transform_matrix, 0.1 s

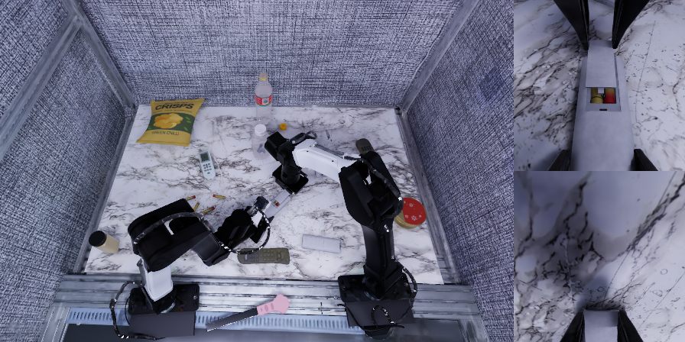R 326 -89 34, 0 0 -100, -73 -68 0, 25. L 242 -1 13, 59 -63 -51, -73 -68 0, 44. Camera -100 20 882, 51 0 -86, -5 -100 -3
right matrix: 0.682 -0.731 0.003 0.326 -0.731 -0.682 -0.005 -0.089 0.005 0.001 -1.000 0.034; gripper: 0.025
left matrix: 0.348 -0.733 0.585 0.242 -0.375 -0.681 -0.629 -0.001 0.859 -0.001 -0.511 0.013; gripper: 0.044

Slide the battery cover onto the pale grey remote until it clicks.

right matrix: 0.680 -0.733 -0.003 0.327 -0.733 -0.680 -0.002 -0.089 0.000 0.003 -1.000 0.036; gripper: 0.012
left matrix: 0.342 -0.731 0.590 0.243 -0.370 -0.682 -0.631 -0.002 0.864 -0.003 -0.504 0.015; gripper: 0.020
